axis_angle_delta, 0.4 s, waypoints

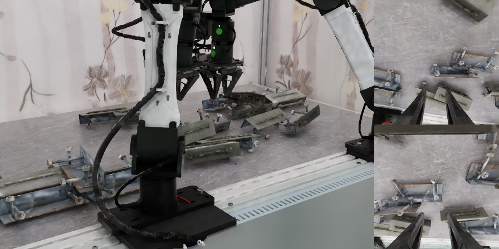R 342 -73 104, 3 0 -100, 10 -100 0, 45. L 283 106 132, 22 3 -98, 22 -98 2, 35. Camera -628 649 401, 80 -51 -30, -54 -84 0

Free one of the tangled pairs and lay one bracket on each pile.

right position: 0.3 -0.1 -6.4; rotation: 0.57 -0.76 0.32 0.4; gripper: 4.6
left position: 1.3 0.0 -6.1; rotation: 0.37 -0.92 -0.11 1.6; gripper: 3.6
